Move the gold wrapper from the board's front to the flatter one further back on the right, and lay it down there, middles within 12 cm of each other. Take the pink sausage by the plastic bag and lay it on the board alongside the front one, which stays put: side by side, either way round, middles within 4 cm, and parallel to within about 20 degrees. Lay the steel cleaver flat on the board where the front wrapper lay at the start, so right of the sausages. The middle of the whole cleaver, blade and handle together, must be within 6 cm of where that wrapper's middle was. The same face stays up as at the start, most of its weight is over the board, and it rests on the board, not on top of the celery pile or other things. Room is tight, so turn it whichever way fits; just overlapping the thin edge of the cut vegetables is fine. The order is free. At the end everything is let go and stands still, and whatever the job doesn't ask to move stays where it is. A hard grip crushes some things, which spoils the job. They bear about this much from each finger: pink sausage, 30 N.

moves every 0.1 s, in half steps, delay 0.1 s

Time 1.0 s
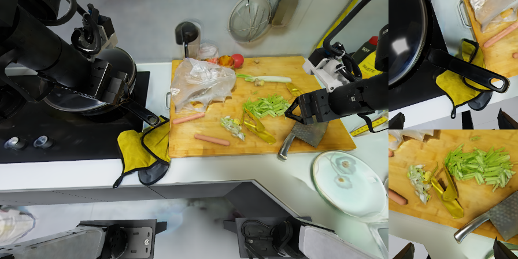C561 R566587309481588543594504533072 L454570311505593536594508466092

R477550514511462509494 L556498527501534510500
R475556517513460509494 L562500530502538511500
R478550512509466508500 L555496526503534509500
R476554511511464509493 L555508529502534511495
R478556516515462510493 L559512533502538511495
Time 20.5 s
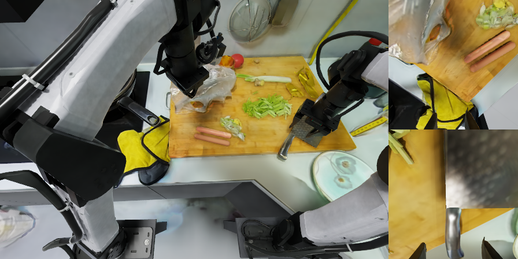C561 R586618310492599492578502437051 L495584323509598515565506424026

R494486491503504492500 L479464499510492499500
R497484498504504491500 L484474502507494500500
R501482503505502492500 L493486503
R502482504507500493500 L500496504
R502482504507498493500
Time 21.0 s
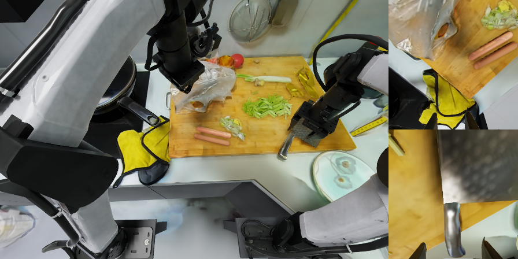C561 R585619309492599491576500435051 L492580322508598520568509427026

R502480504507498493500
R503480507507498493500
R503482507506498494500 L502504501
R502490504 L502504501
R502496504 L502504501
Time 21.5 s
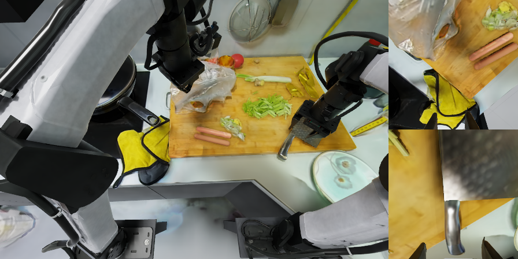C561 R585617309495600493576499435051 L492579322508598520568509427026

R501496503 L502506501
R501498503 L502506501
L502506501
L502506501
L502506501
R497514501504500498500 L502506501
R496528500507500497500 L502506501
R491542487502502497500 L502506501
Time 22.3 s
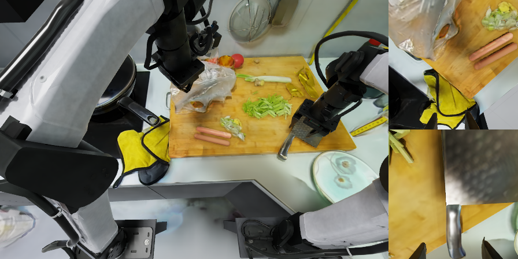C561 R585619311497600498577501436051 L492579322508598520568509427026

R490546479 L502506501
R491534480 L500504500
R494530484
R498528489
R496528488
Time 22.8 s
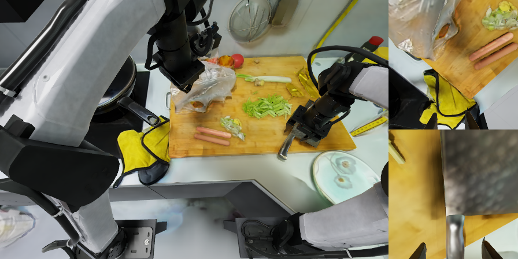C561 R584624310498600499576501435051 L492580323508598520568509427026

R498528489
R498528492
R498528492
R499528494493500503500
R502530497493500503500
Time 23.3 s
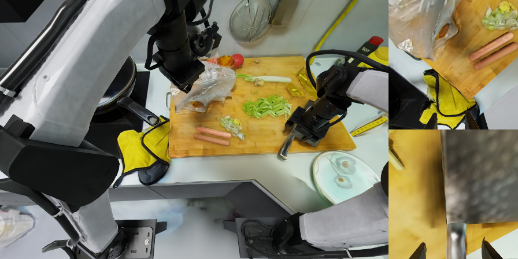C561 R585626311499600501576501435051 L492580323508598520568509427026

R500530496491500503500
R498530492491500503500
R499528490491500503500
R499524490491500503500
R499524490491500503500
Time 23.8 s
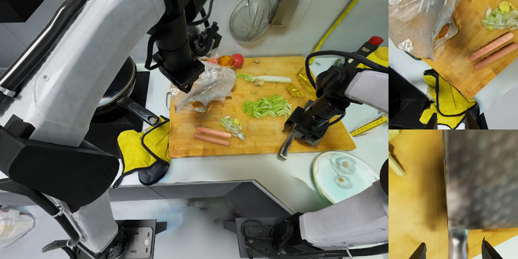C561 R585627311499600501576501435051 L492580323508598520568509427026

R499524490491500503500
R498518492493500503500
R500510493
R500506496
R499506494
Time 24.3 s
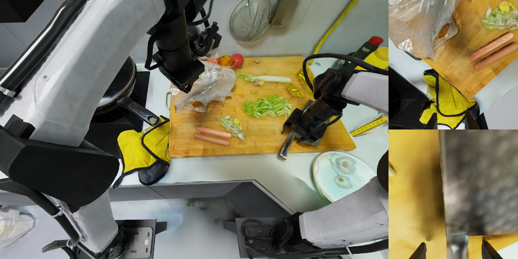C561 R585629311498600498576500435051 L492580323508598520568509427026

R498504496
R498502496
hold
hold
hold
hold
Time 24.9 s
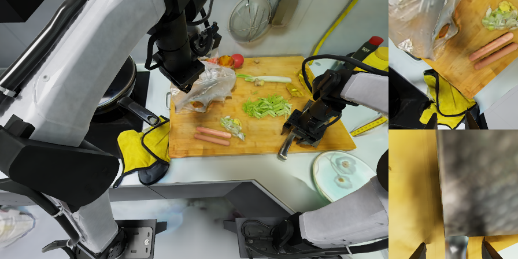C561 R584629310498600497576500435051 L492580323508598520568509427026

R500500500500500500460
R500500500500500500460
R500500500500500500470
R499500502500500500479
R499500502500500500479
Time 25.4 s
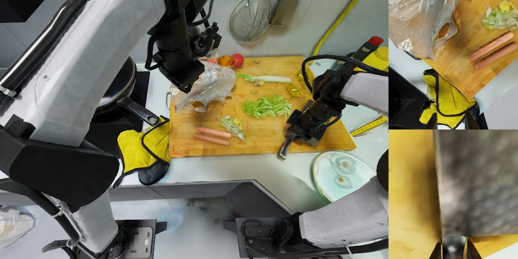C561 R585629310498600497577500436022 L492580322508598520568509427026

R500500500500502500479
R503482499
R504466498
R503440502
R506416506
R500408522509510497490
R495406537516518494490
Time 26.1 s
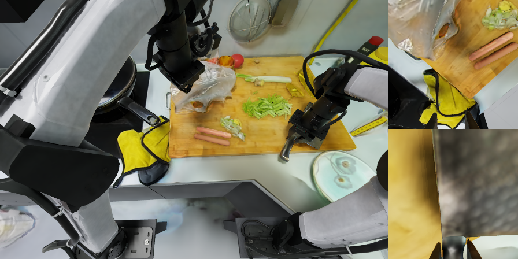C561 R583624306495599489577497436022 L492580322508598520568509427026

R482424550520534491490
R466444552517544492490
R456456550514552493490
R453462551513556494490
R456468550512560493490
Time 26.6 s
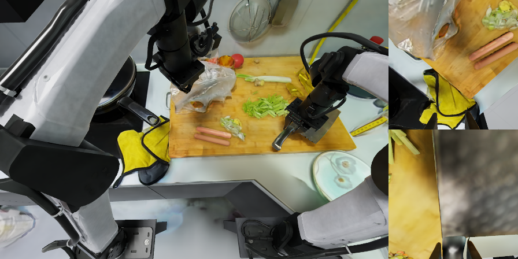C561 R576618313496600494561498421022 L492580322508598520568509427026

R455476547509562494490
R455478547508562495490
R455478547508562495490
R457476548508562495490
R455478547508562495490
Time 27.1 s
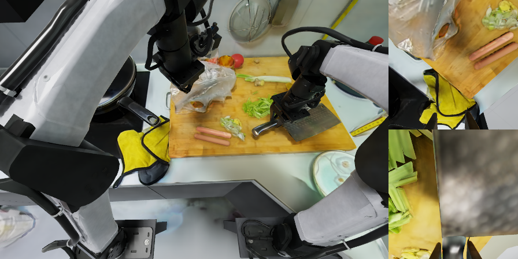C561 R566618320496600495532497405022 L492580322508598520568509427026

R456478546508562495490
R455478545508562495490
R455478545508562495490
R455478545506562494490
R455480545505562496490
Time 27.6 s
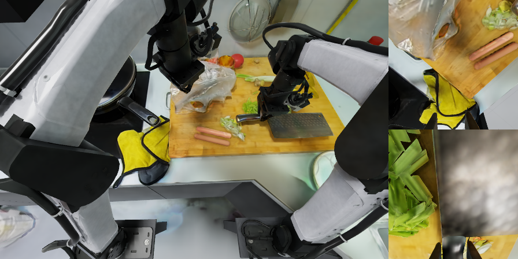C561 R555619327496600496498496400022 L492580322508598520568509427026

R455482545508562495490
R462494537508554495490
R471502531507546497490
R483498527507534497490
R492500523508522495490
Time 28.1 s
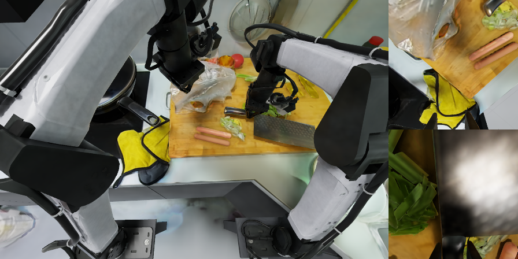C561 R548623331497600495469494405022 L492580322508598520568509427026

R496498521509514497490
R497500519509508497490
R501502510505506496490
R501508503502504497490
R501510503
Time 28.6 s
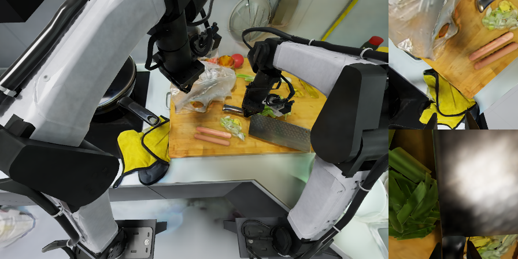C561 R547625333496600498465497406022 L492580322508598520568509427026

R501510503
R501510503
R501506503
hold
R501494503
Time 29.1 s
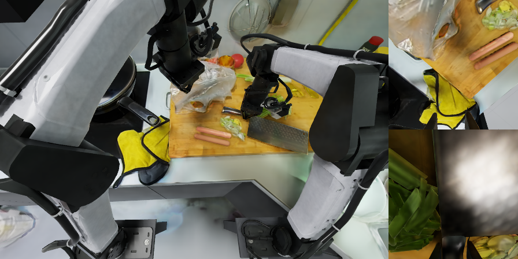C561 R547628333497600498465497406022 L492580322508598520568509427026

R501492503
R501492503
R501492503
R501492503
R502492504
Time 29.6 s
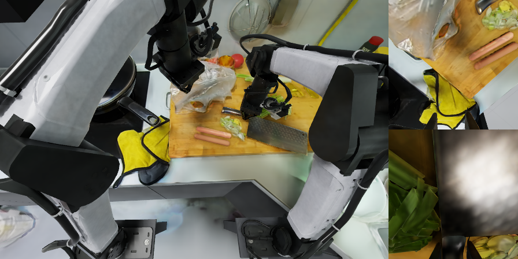C561 R547628333497600498464497407022 L492580322508598520568509427026

R505492503
R505494503
R502494504
R501494503
R501494503
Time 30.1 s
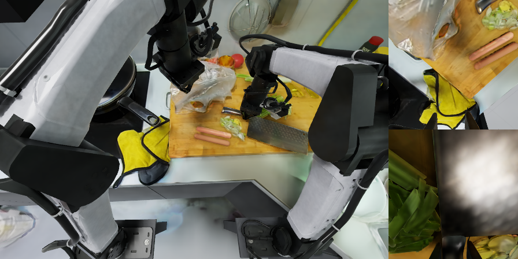C561 R547628333498600498464497407022 L492580322508598520568509427026

R501494503
R501496503
R501498503
hold
R500500500
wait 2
R499500497500500500515
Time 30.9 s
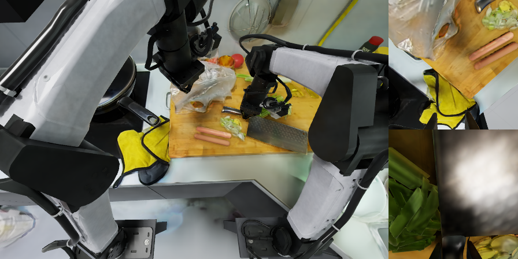C561 R547628333498600499464498407022 L492580322508598520568509427026

R499500497500500500515
R499500497500500500512
R498502496
R498508496
R498508496
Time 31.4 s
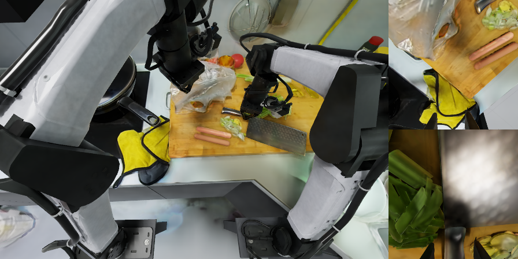C561 R548627333499600500464499407035 L492580322508598520568509427026

R497500501
R497492505
R496478509
R496464514
R497456512
R497452508
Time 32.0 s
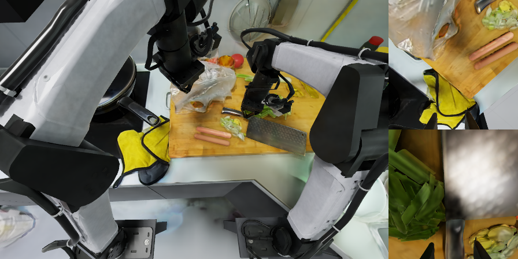C561 R548622334499600499464499407035 L492580322508598520568509427026

R497436505
R496418507
R495406508
R495404508506500502500
R496420507506500502500
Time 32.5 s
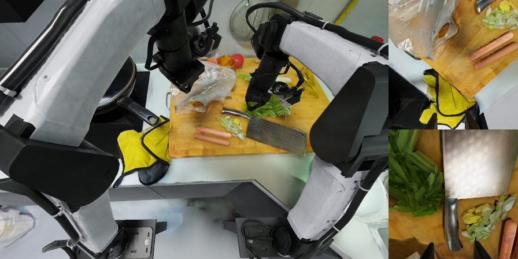C561 R548608333499600497464497407035 L492580322508598520568509427026

R496436507
R497464505
R497482508
R497494505
R498498503
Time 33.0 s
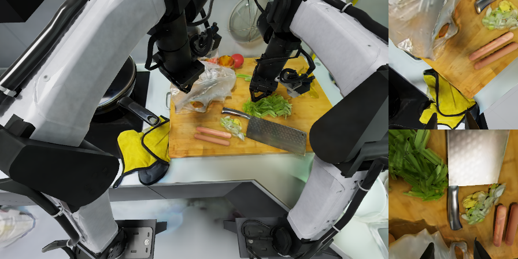C561 R548600334499600500464500407035 L492580322508598520568509427026

hold
hold
hold
R498504503
R497506501
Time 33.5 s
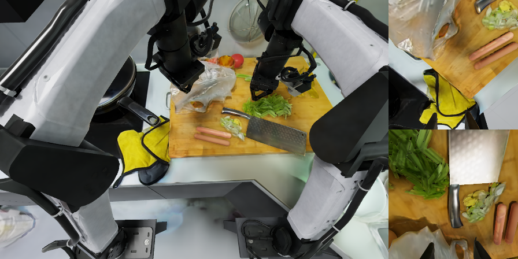C561 R548599334499600501464501407035 L492580322508598520568509427026

R497510501
R497510501
R500508500
R500504500
hold
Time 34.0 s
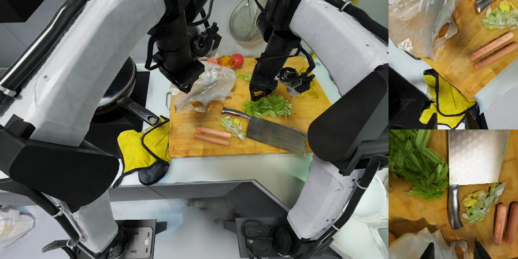C561 R547600334499600500464499407035 L492580322508598520568509427026

hold
hold
hold
hold
hold
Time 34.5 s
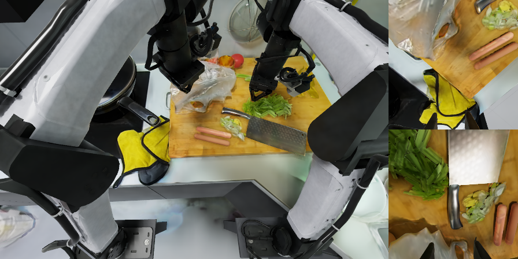C561 R547600334499600500464499407035 L492580322508598520568509427026

hold
hold
hold
hold
hold
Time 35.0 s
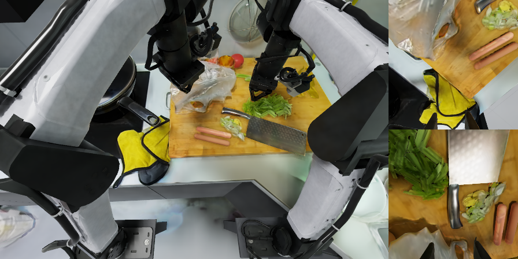C561 R547600334499600500464499407035 L492580322508598520568509427026

hold
hold
hold
hold
hold
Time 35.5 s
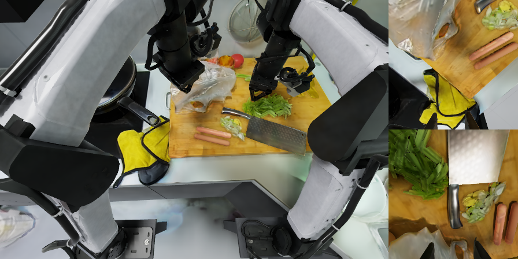C561 R547600334499600500464499407035 L492580322508598520568509427026

done
